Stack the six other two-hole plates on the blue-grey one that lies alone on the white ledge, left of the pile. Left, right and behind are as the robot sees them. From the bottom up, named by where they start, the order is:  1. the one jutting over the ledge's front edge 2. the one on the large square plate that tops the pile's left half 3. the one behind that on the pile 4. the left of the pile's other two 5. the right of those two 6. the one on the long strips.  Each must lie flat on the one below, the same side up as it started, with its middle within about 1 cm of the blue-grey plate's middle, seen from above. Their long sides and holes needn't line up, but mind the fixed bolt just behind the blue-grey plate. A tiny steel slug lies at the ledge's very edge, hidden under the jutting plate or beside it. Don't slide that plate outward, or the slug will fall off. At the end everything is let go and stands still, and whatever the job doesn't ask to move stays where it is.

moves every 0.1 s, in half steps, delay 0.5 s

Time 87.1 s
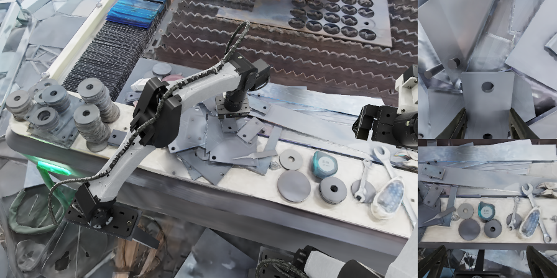C562 R589618319511589545596501474093 L517687366493599509599506514049

L372458496514644475490
L367458493512646476490
L364462488513648478490
L358466483511650480490
L368478480512640482490
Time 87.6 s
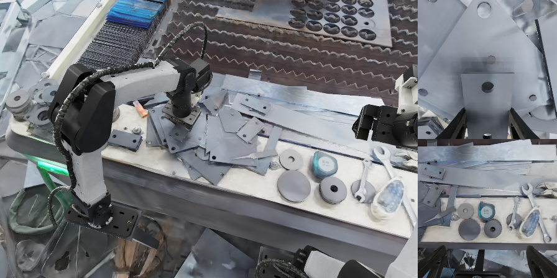C562 R589618319511589545596501474093 L476681353497600501586503448049

L376488478510632483490
L415504484511604487490
L457516493511576487490
L491516505513550488490
L505512519514530490490
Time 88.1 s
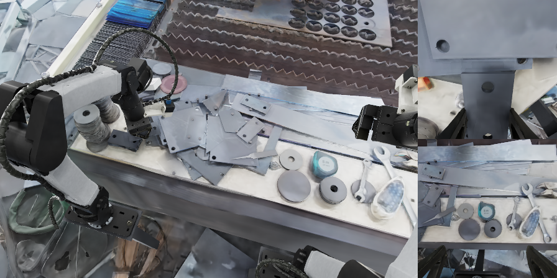C562 R589618319511589545596501474093 L447680349505600497537495407049

L508502523514516490490
L505498517511508493490
L504498513507504496490
L503496510505504496490
L503496510505502496490
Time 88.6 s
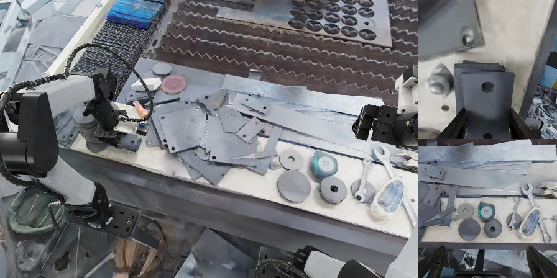C562 R589618319511589545596501474093 L428686345508599492484493402049

L503496510505502496490
L503496510505502496490
L503496510505502496490
L503496510505502496490
L505496509
L505496509
L504496507
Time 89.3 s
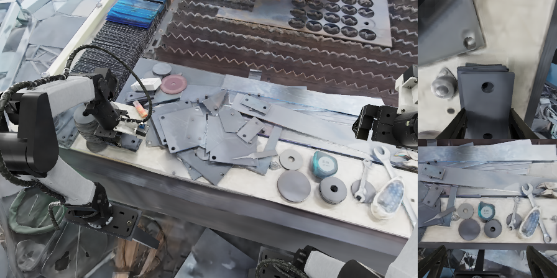C562 R589618320511589545596501474093 L429687346510599494479496402049

L504496505
L502496501
hold
L499496498
L499496496
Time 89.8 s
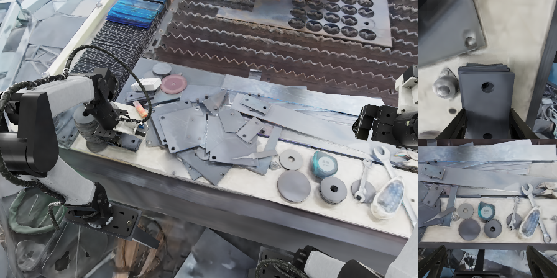C562 R589618320511589545596501474093 L429687346510599494478497403049

L499496498
L499496496
L499496496
L499496498
L499496498
L499496498
L499496498498500501519
L499496498498500501519
L499480498498500501515
L501464502
L533442507502490499500
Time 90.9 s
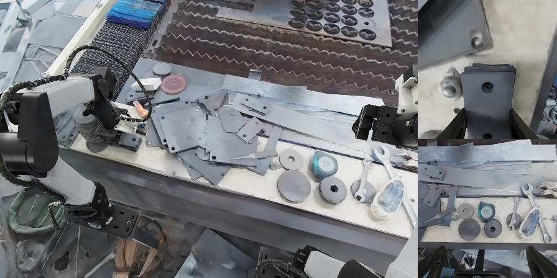C562 R589618320511589545596501474093 L429687348511599497478499402049

L567428509502480499500
L617444509500464500500
L647468507496450499500
L660492508494438500500
L661506514494430500500
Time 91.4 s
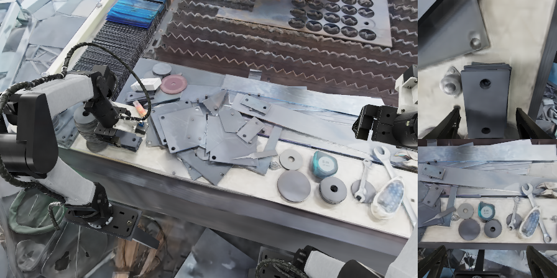C562 R589618320511589545596501474093 L429684347511599496478498402066

L662510522496426499500
L663508528500424500500
L665508535502422499500
L665508535504424501500
L663512534504424501500
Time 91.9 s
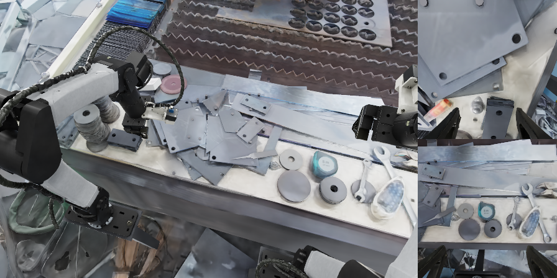C562 R589618320511589545596501474093 L455674349512599499494500400066

L662512532505426503500
L659516529503428503505
L656520525501428504505
L641534521502434506500
L625546517500438508500
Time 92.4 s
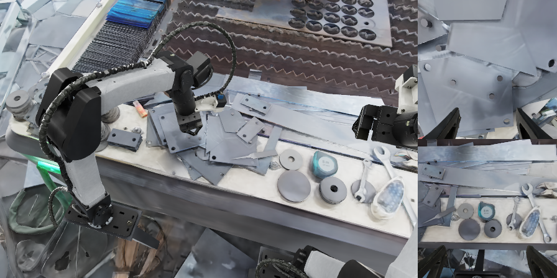C562 R589618320511589545596501474093 L490674352514599501530497405066

L577558508499452511500
L536564503499464513500
L496552495500476515500
L495532504503486512500
L503522510508492506500
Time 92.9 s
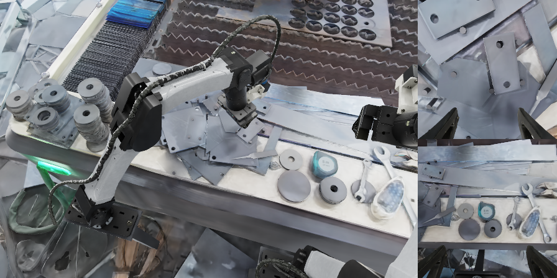C562 R589618320511589545596501474093 L526674357516598507562495422070

L505522509508494506500
L505526511508496506500
L505526511507496504500
L505522509505498505500
L506516507
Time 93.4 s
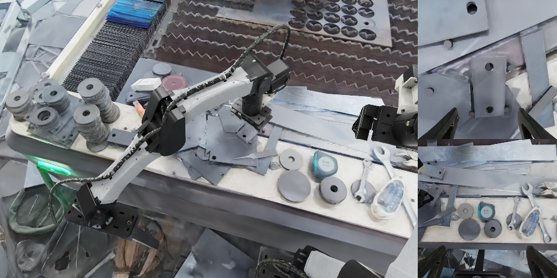C562 R589618320511589545596501474093 L533680356512599506574495433070

L505508505
L504502501
L506494500
L506494498
L504494499
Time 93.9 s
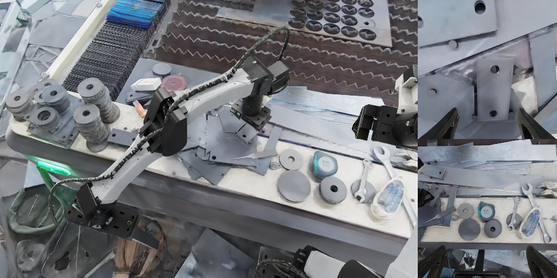C562 R589618320511589545596501474093 L533682357509599508576498435070

hold
hold
hold
L504502499502500499493
L505506496502502499493
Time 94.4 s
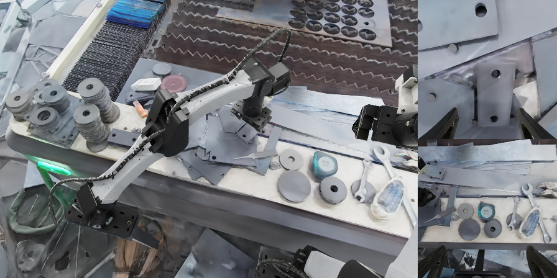C562 R589618320511589545596501474093 L533683358508599509576499435070

L509510493502502501488
L506514492502502506492
L507522494502502506495
L505530495502500506500
L496530495502500508500
L495526497502500506500
L495522497
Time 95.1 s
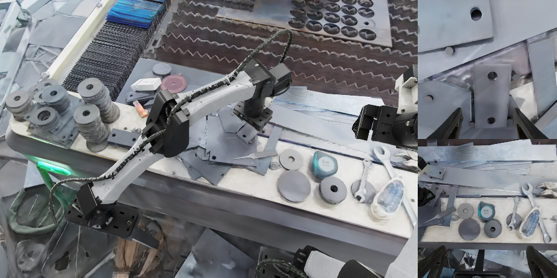C562 R589618320511589545596501474093 L535683358510599510575499434059

L494516500
L494510500
L494508500
L493508498
L496502499
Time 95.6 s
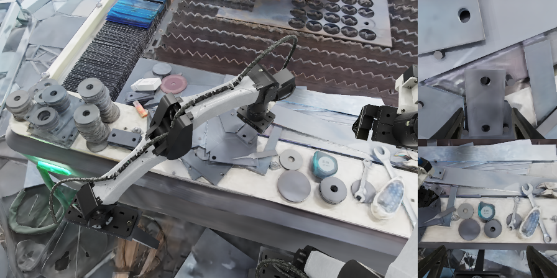C562 R589618320511589545596501474093 L536686357508599512575501433056

hold
hold
hold
L499502498496500507500
L495506495494500510500
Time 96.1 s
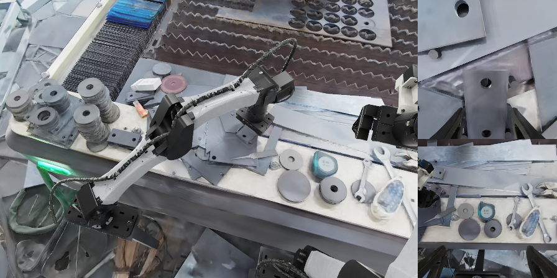C562 R589618320511589545596501474093 L536688357507599511575502434056

L492510494494500510500
L472520483490500515500
L477516484491500513500
L487512491496500507500
L492510494497500505500
L495510495
L495510495
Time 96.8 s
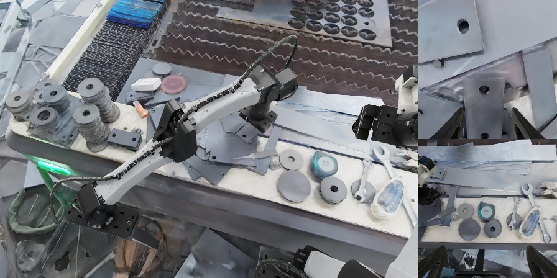C562 R589618320511589545596501474093 L538687358507599512575503434056

L497508497
L499504498
L499504498
hold
hold
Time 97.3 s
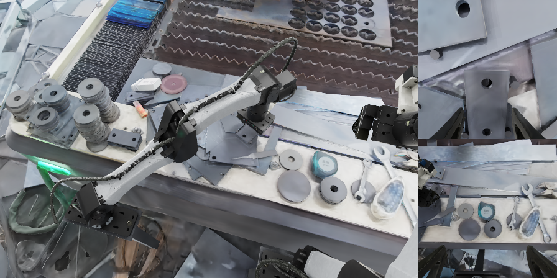C562 R589618320511589545596501474093 L536687357504599510575504434056

hold
hold
hold
hold
L502500501501500498500
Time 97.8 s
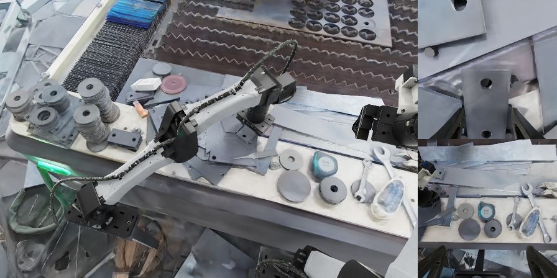C562 R589618320511589545596501474093 L535688356503599510575504434056

L502504501503500497500
L501504502
L505506503
L505506503
L502506501
L502506501
L502506501
L502506501
L502506501
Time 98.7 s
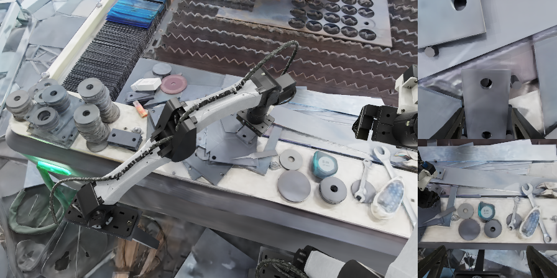C562 R589618320511589545596501474093 L535689356503599511574505433056

L502506501
L502506501
L502506499
L504506499
L504506499
L504506499
L502506499
L502504499502500499495
L502506499502500499495
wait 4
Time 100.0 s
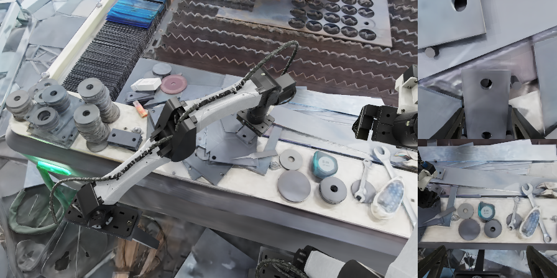C562 R589618320511589545596501474093 L535689356503599512575505434056

hold
hold
hold
hold
L498500501500500500479
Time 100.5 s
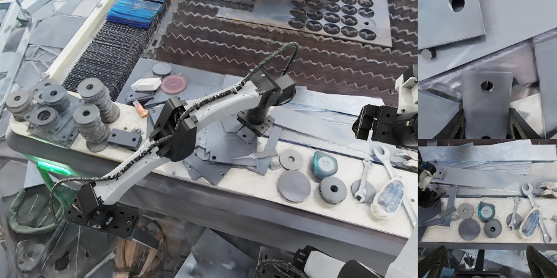C562 R589618320511589545596501474093 L536690356504599512575505434052

L498500501500500500479
L498500499498502501483
L499500498498502501483
L499482498500502500483
L499466498501502498490
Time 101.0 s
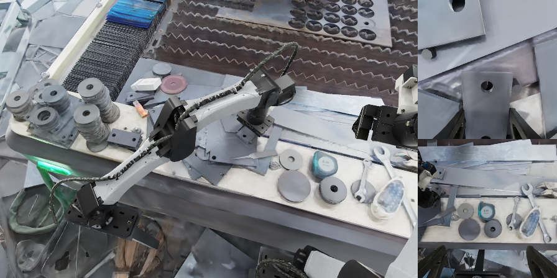C562 R589618320511589545596501474093 L536690357504599512575505434050

L472434497499510498490
L445402496499518498490
L393398488499534498490
L358400496504544493490
R494510514502492499500 L341410511510554483490
R485522527504484499500 L351424523512558476490
R466552563510464499500 L366444525513566473490
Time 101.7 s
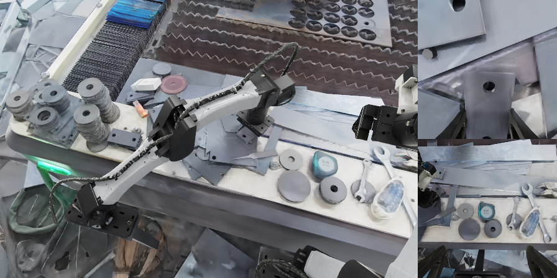C562 R589618320511589545596501474093 L534689355503599511573505432049

R446572596516446498500 L370456517513570473490
R431586625527430499493 L366460510512572476490
R426584645535422499493 L361458507511574478490
R425588658538418502493 L359458508511574480490
R423588664538416504500 L354462503512576482490
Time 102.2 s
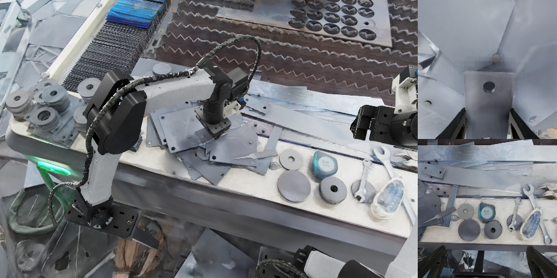C562 R588621321510589545597501477093 L498681349500600502555502417049

R421586663539414508500 L349468496510578485490
R415584658540414510500 L348472492507580488490
R411586651539412514494 L366482489506576490490
R410580649540412516494 L383494482504570491490
R417572641540418518495 L429512482504556491490
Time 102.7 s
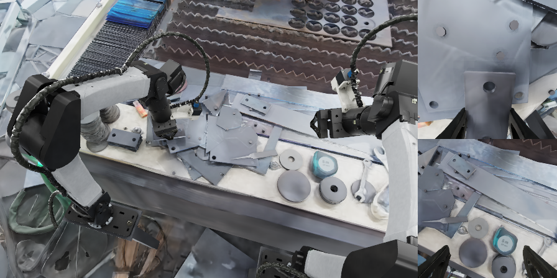C562 R574642342486585551598505519085 L464679348509600498524496403049

R420574624536424519500 L463524485504542491490
R436560578527442515500 L493524496504528493490
R452548542520458513500 L502522506506518492490
R468518511513474511500 L503510512507510494490
R479498508510484508500 L503498512507506494490
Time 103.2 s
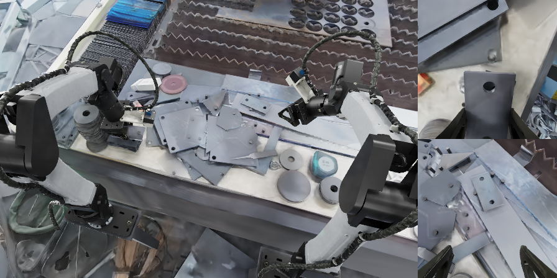C562 R558666370454576546576508564078 L433680348513599495491496400049

R483492507508490506500 L505498509505504495490
R485494504504492507500 L504498507505504495490
R485500500502494508500 L504498507505502495490
R485500500502494506500 L504498507503502495490
R487502499499496504500 L504498505
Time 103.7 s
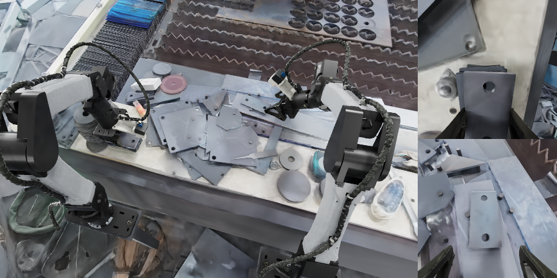C562 R549678382438568539555503583077 L429685346514599493477496403049

R492504500 L504498505
R496504499 L501496504
R499502498
R501502496 L499496496
L499496496
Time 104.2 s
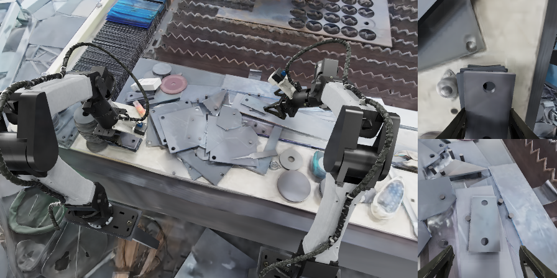C562 R548677383436565539553501585077 L429686346515599494476497403049

L499496496
L499496496
L499496496
L499496496
L499496496
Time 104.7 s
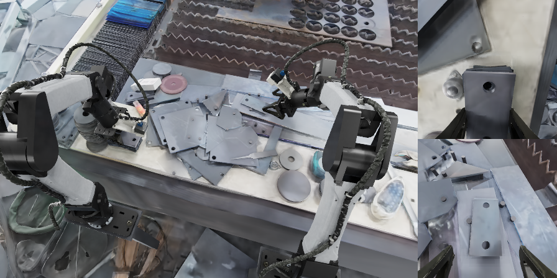C562 R547677383434565539552502585077 L430686347516599496475500403049

L499496496498500501519
L499496498500500500519
L499480502502500501515
L500464506
L500418508504496501500
L499378504504494499500
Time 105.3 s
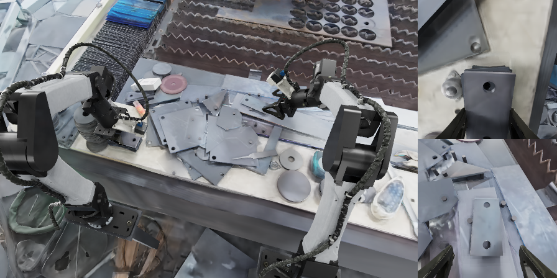C562 R547677383434565538552503585077 L430686347516599495475499403050

L499342504503468495500
L499328498497442488500
R495508504496500501500 L500344492493412481500
R489516507492500502500 L503364489491394475500
R472528518490500503500 L506388490492382471500
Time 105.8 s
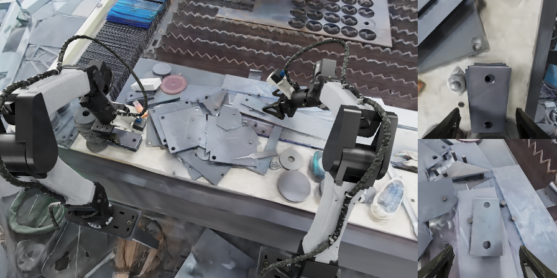C562 R547677383434565538552503585077 L430679348516599494476498403066

R456540527490500503500 L506400500498376471500
R455540525490500503500 L505410511507372473500
R467536522 L503414520513370473500
R489526520 L501420527519374478500
R500520516 L497424534522380483500
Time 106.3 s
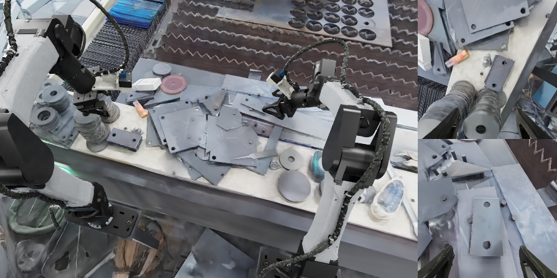C562 R547678383434565538552503585077 L429649353522597507510505401066

R504512515 L494440539522402490500
R506510513 L488452541521422494500
R507510509 L485468537518448499500
R506512507 L489474534519468501500
R506512507 L492478531519482503500
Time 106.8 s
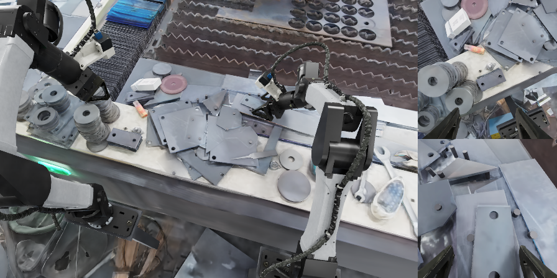C562 R539685385432566532550510586077 L431631352523593528580498441066

R504510505 L493478529519490503500
R503506503 L495480528519494503500
L497480528518496505500
R501498504 L499482525518498503500
L499486519513500503500
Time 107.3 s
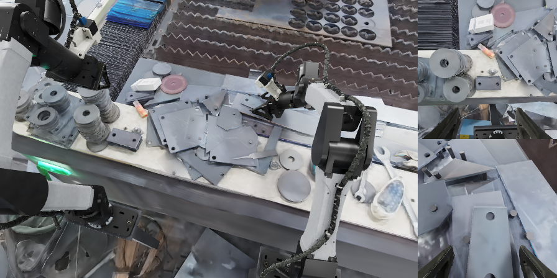C562 R539686386432565534551509586077 L431626354513592536596496474066

L497490513509500502500
L498496507
hold
hold
hold
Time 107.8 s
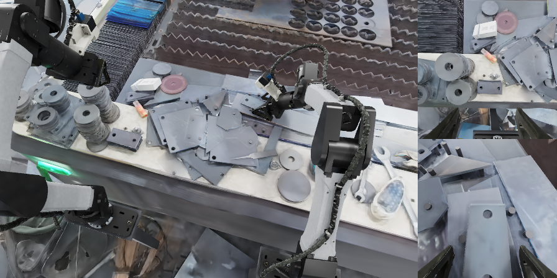C562 R540687387433566534552509585077 L431625356511590542597499477066

hold
hold
hold
R499500498500500500460
R499500498500500500460
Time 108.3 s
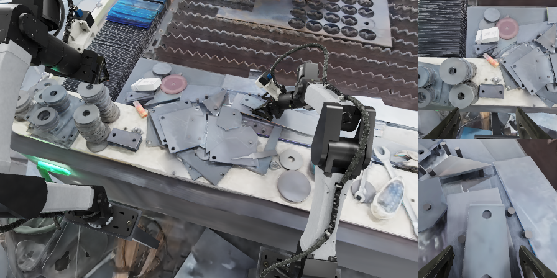C562 R540687387433566534552508585077 L430624357511589545597500477066

R499500498500500500472
R499500498500500500481
R499500498500500500481
R499500498500500500481
R500484500
R500468500
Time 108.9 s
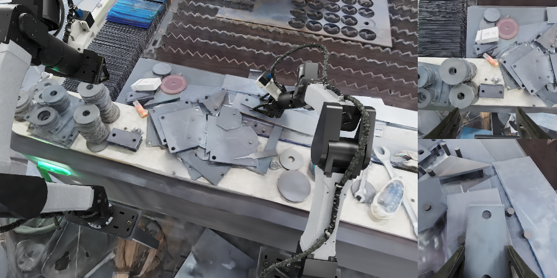C562 R540687387433566534552508585049 L430624357511589545597500477066

R488430495
R475390492
R431376484504500501490
R386364479511498503490
R345384472518496503490
R329418466516498504490
R332448470514502505490
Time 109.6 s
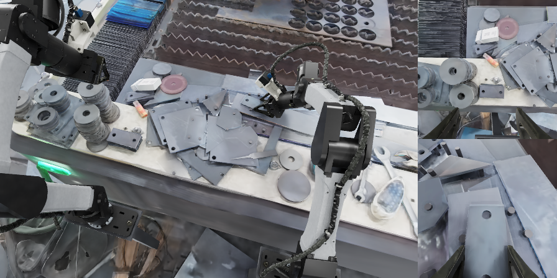C562 R540687386434567533552511585049 L430624357511589545597500477066

R343458479516506504490
R347450488520510505490
R345436493523510508490
R341426494525510510490
R339422495526510511490
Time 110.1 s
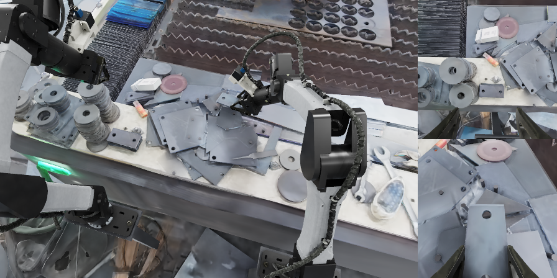C562 R514675378433569529549511587049 L430624357511589544597500477066

R345428495526510511490
R349432500524510512490
R368436510522510513490
R386450515520510513490
R423466513515510510490
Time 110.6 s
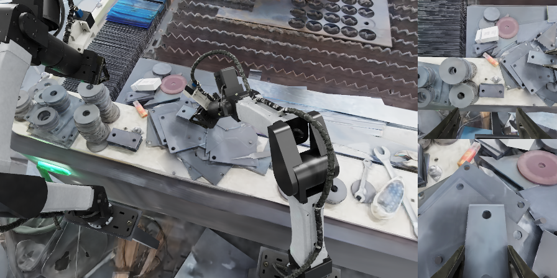C562 R481678369435570528548510587049 L430624357511589544597500477066

R446472515515510510490
R463470516515508510490
R467464517518506512490
R475458521516506512490
R476460519516504512490
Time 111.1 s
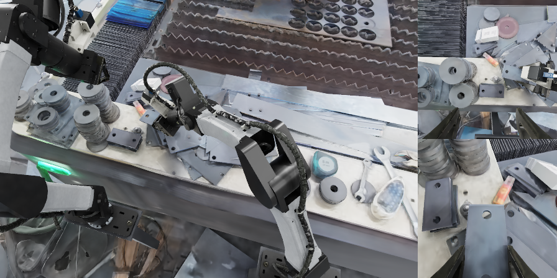C562 R454675361434568531547505588049 L430624357511589544597500477066

R478462517513502511490
R480462518513500511490
R482464517513500511490
R482462517513500511490
R481464515513500511490
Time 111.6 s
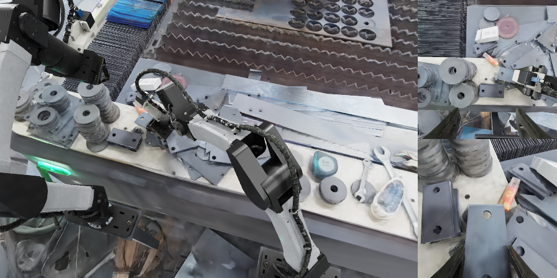C562 R451677361436569534551504586049 L430624357511589544597500477066

R485468513510500508490
R490474509508500506490
R493480506505500503490
R497484505
R499488502
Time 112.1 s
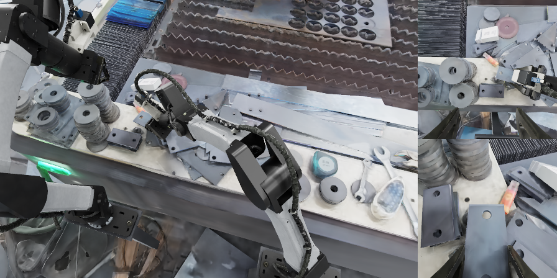C562 R450676362435567536551503586049 L430624357511589544597500477066

R500492500
R502496499
R501496498
R501496498
R501496498
